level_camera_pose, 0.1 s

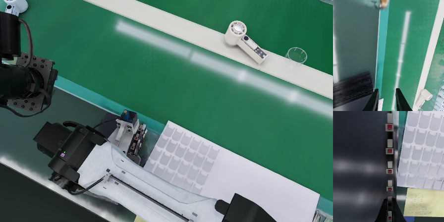R -98 595 104, 12 98 17, 94 -6 -32, 8. L -253 495 264, 1 89 45, 29 -44 85, 27. Camera 699, 0 93 37, 100 0 0
R475649276512598517594494468008 L437624316501589545529456585027

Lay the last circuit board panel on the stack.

R476650276509598518595496469000
